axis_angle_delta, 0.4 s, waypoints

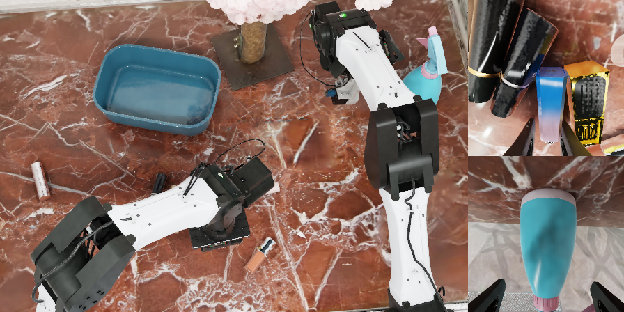R 455 -371 116, 4 -81 -58, 100 5 -1, 87. L 199 4 16, -2 1 -100, 14 -99 -2, 29. Camera -128 3 1149, 40 -3 -92, -9 -100 0

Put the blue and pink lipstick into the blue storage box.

right position: -0.1 0.0 0.1; rotation: 0.44 -0.88 0.17 0.3; gripper: 8.8
left position: 0.2 -0.3 0.1; rotation: -0.01 -0.01 -1.00 0.8; gripper: 1.5
